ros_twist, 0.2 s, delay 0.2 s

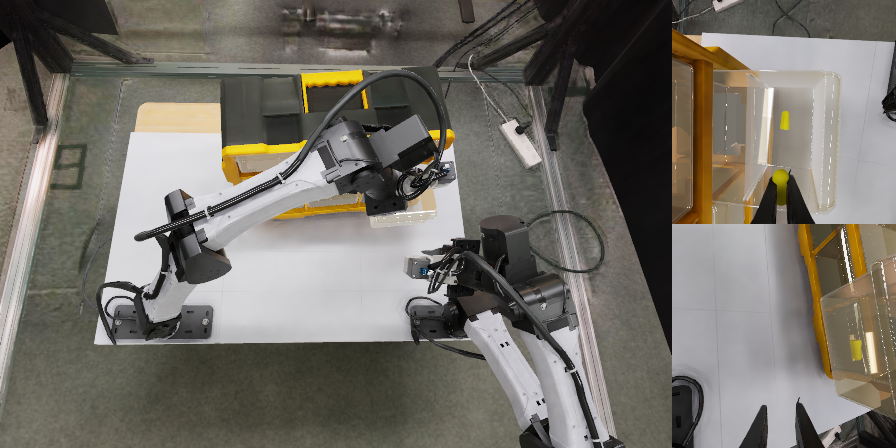R 96 -217 158, 42 50 -76, 89 -7 45, 17. L 197 -143 231, 20 -39 -90, -98 -12 -17, 5. Camera -127 1 934, 35 -5 -93, -1 -100 5

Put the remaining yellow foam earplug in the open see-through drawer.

right_twist: {linear: {x: 0.000, y: 0.000, z: 0.000}, angular: {x: 0.00, y: 0.00, z: 0.00}}
right_gripper: {position: 0.016}
left_twist: {linear: {x: 0.010, y: -0.023, z: -0.078}, angular: {x: 0.15, y: 0.08, z: 0.02}}
left_gripper: {position: 0.005}
